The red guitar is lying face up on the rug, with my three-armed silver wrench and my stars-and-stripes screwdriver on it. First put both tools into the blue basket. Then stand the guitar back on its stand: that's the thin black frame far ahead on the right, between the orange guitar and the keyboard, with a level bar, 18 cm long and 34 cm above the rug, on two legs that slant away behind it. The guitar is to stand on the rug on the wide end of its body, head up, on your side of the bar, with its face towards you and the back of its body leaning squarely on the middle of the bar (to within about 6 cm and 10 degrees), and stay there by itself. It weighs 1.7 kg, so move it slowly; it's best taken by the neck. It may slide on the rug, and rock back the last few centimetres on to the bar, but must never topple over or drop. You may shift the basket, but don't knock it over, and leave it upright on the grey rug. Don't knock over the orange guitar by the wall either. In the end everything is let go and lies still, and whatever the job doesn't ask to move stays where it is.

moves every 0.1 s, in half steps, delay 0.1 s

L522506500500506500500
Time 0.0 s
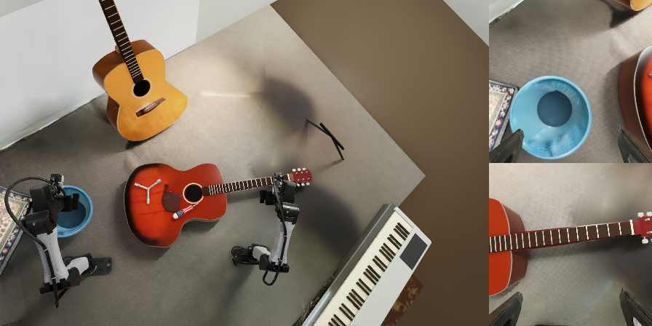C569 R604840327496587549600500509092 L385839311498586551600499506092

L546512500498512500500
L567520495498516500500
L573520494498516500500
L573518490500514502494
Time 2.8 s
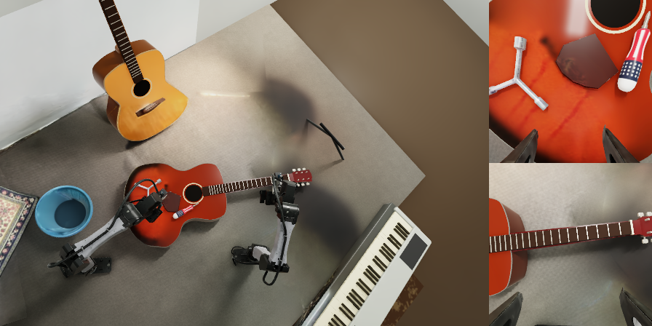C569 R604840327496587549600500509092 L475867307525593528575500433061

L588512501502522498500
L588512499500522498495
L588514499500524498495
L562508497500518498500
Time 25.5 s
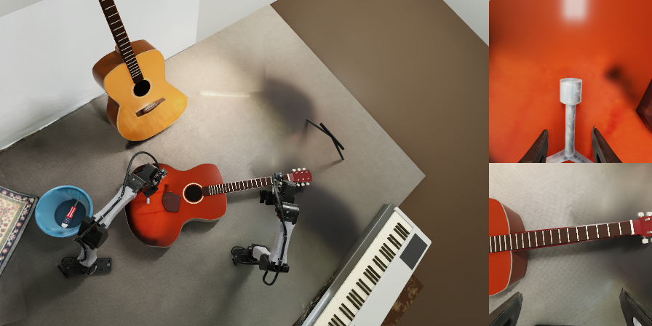C569 R604840327496587549600500509092 L464888336518597516568499426042

hold
hold
L500500500500502500460
L500500500500502500460
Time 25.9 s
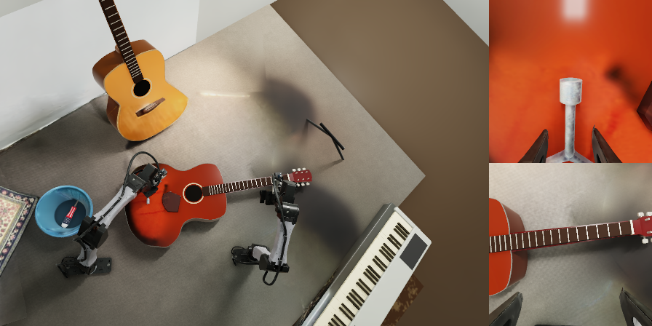C569 R604840327496587549600500509092 L464888336518597517568500427017

L500500498498502498483
L500500498498502500487
L500500498498502500487
L500500498498502500487
L498474498
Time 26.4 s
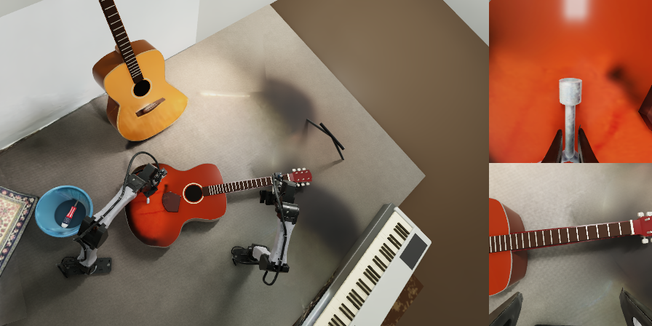C569 R604840327496587549600500509092 L464888336518597517568500426014

L498446498
L492422501502498496490
L487406511511496493490
L466412503513492491490
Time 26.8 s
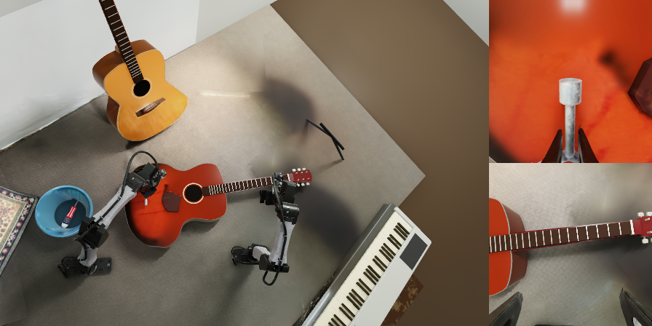C569 R604840327496587549600500509092 L462883333515598511567498426014

L446418500513488491490
L422428492515484491490
L413438481515484491490
L415454479515484491490
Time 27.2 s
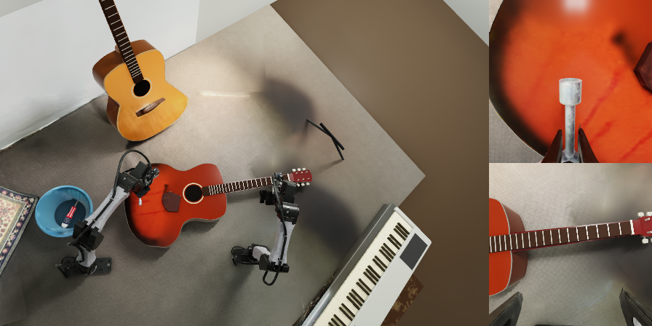C569 R604840327496587549600500509092 L451878331515598513572498431014

L417462479513484491490
L417468479513486493490
L419468479513486493490
L419468479513486493490
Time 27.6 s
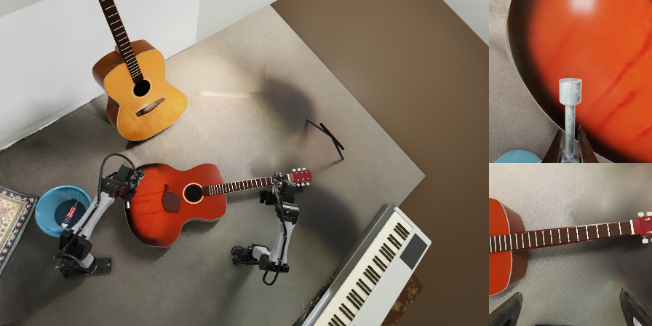C569 R604840327496587549600500509092 L437878326514598515578498437014

L419468481515486493490
L419470481515486493490
L421472480515486493490
L421474480514488495490
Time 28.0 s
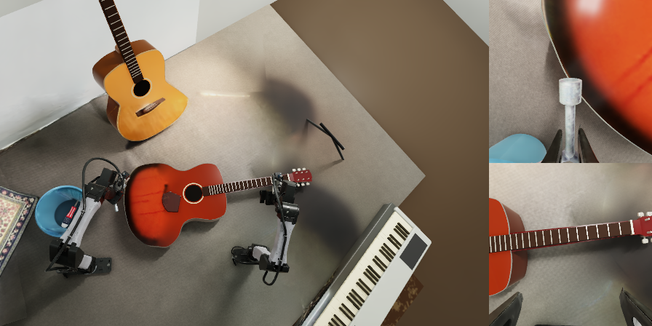C569 R604840327496587549600500509092 L423878322514597518583498445014

L421474480514488495490
L421476482514488495490
L421476482514488495490
L423478480514490497490
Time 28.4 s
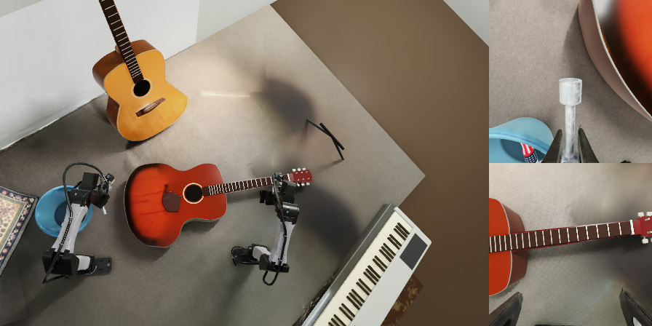C569 R604840327496587549600500509092 L409878318514597520588497452014

L423478480514490497490
L423478480514490497490
L423480480514490497490
L423482480514492499490
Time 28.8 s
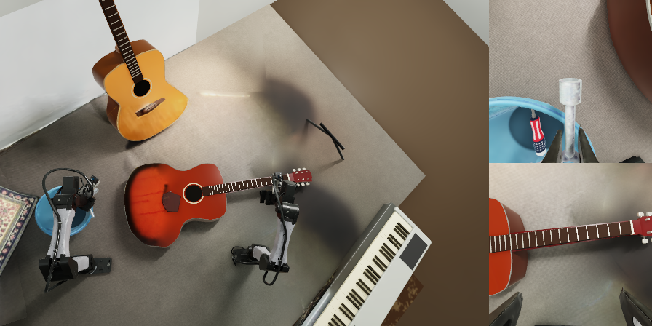C569 R604840327496587549600500509092 L395879314513596523592497460014

L426482478514492499490
L453480486514496501490
L461478489514498501490
L461478491514498501490
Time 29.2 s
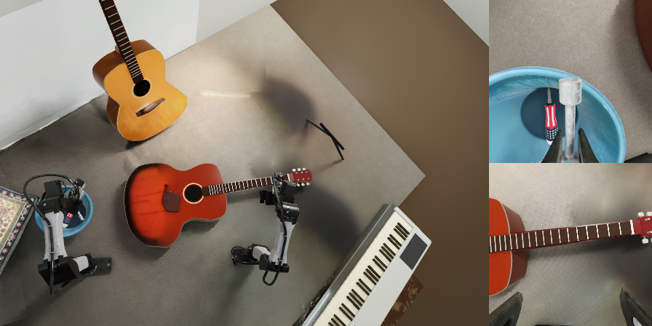C569 R604840327496587549600500509092 L385879311512596525594497465014

L455480488512494501490
L469480491512496501490
L476480494512498501490
L478480494510498501490
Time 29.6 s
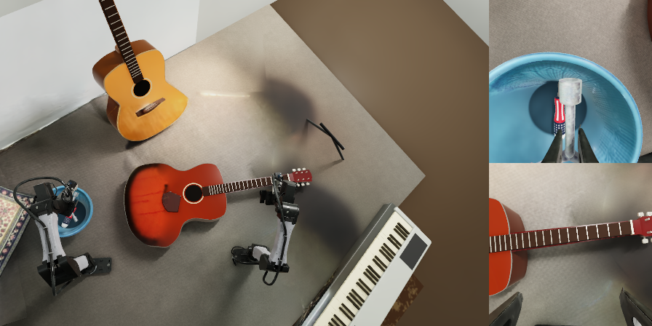C569 R604840327496587549600500509092 L379880309512596526595497468014

L478480496510498501490
L480480496510498501490
L482480497510498501490
L482482497510496501490
